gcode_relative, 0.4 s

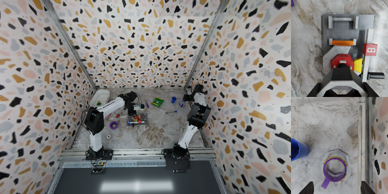R 475 -495 126, 52 1 -86, 3 -100 0, 65. L 319 39 112, 4 -27 -96, -99 -12 -1, 58. Camera -138 -48 898, 64 -2 -77, -1 -100 1

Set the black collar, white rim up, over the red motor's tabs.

T1 G91 G1 X0.0 Y0.2 Z0.2 A0.0 B0.1 C0.1 S65.1
T2 G91 G1 X-0.3 Y-0.4 Z0.2 A0.3 B0.0 C-0.2 S16.6
